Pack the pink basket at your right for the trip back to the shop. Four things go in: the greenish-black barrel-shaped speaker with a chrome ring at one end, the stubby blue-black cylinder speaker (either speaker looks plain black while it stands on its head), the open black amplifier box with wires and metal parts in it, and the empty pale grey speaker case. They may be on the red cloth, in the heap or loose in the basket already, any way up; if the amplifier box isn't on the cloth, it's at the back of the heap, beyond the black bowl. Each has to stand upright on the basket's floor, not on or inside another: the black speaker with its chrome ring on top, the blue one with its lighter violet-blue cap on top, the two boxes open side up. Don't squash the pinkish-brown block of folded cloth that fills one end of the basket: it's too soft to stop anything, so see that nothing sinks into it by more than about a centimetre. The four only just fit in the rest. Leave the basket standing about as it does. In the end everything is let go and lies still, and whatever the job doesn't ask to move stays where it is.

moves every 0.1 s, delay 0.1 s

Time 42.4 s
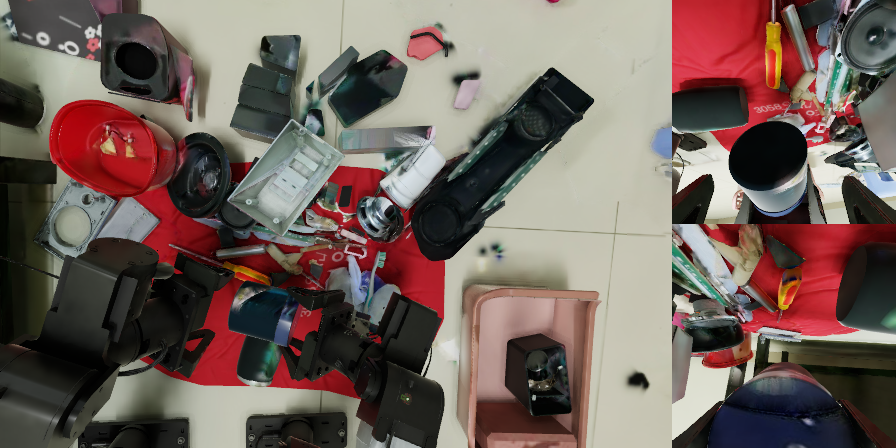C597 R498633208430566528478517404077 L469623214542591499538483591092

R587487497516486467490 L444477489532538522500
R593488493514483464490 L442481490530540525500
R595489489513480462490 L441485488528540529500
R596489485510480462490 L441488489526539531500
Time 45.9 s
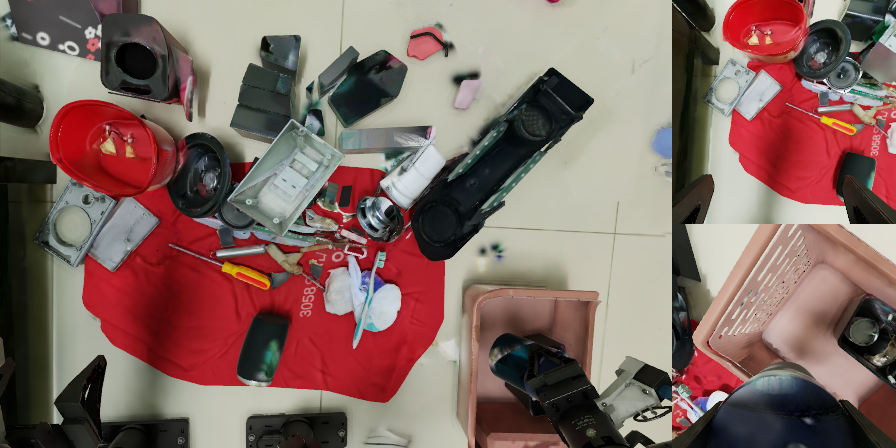C597 R593625188515595529558515420077 L434599207502588548600498500092

R503496499 L496505498498500502500
R503496499 L496505498498499502500
R503496499 L496505498
R503496499 L497505498
R503496500 L497505498
R511511500500503499490 L497505498
R518526501500504500490 L497505498
R525535503500504499490 L497505498
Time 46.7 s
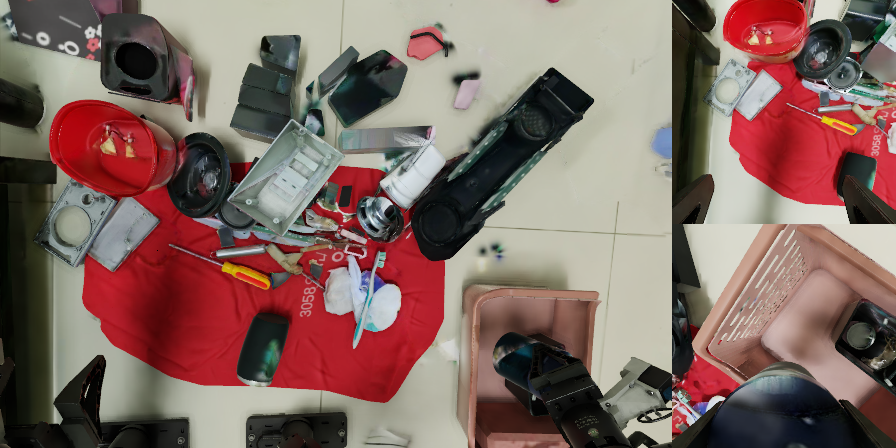C597 R598626189521593531557514419077 L434600207501588548600499500092

R524543504500504500490 L497504498
R525542504500504498490 L498502498
R524538503500504497490 L499501499
R523537500498504495490
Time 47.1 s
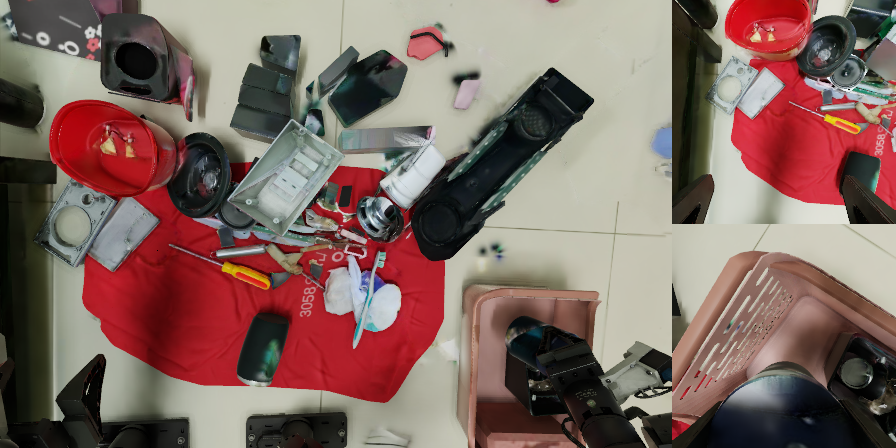C597 R607636192527591532555513417077 L434600207500588547600500500092

R523540499496503494490
R520543499492501494490
R518545500490500494490
R509546498491499497490
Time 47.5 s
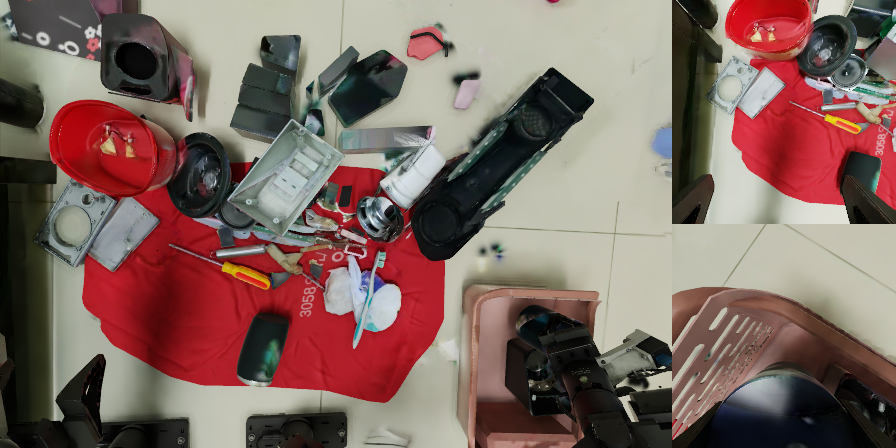C597 R617646193538588530553505416077 L433600207500588547600500500092

R502546497493499499490
R495540499494498501490
R494534499495498501490
R493523500496498501490
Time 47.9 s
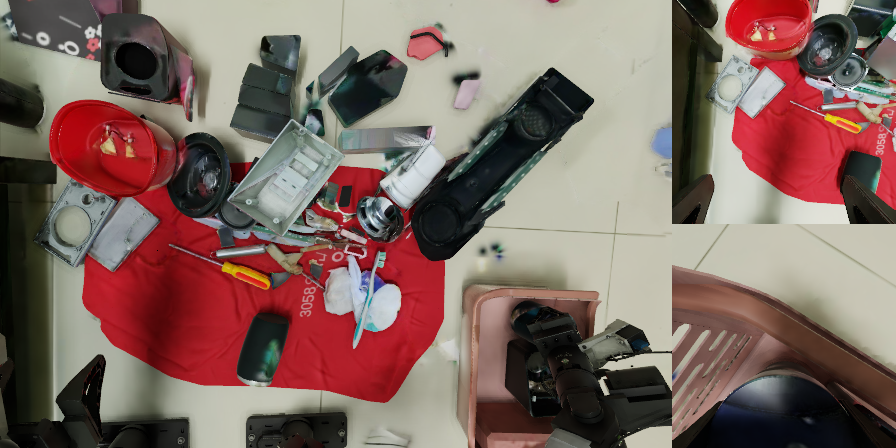C597 R620656192542587527553501415077 L433600207500588547600500500092

R490522499496498503490
R490515500496498503490
R492508500497499502490
R492508500497499502490
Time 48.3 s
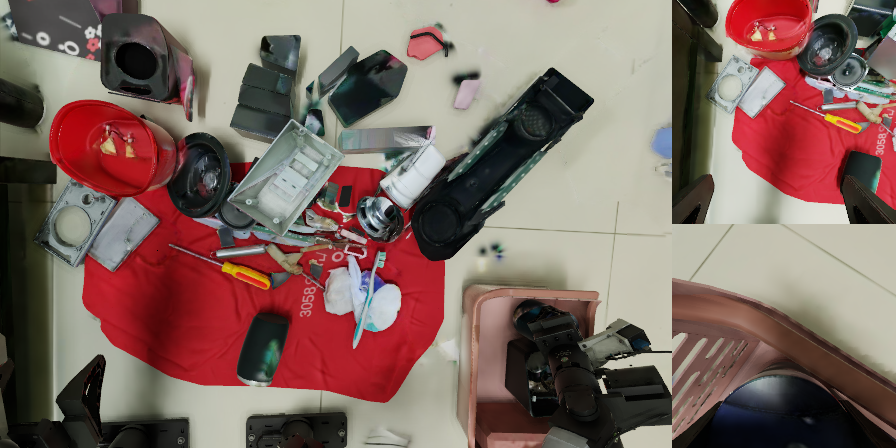C597 R620656192543586527553501415077 L433600207500588547600500500092

R492509500497499502490
R492508500496499502514
R492508499496499502511
R492509499496499502508
R492509499496499502500
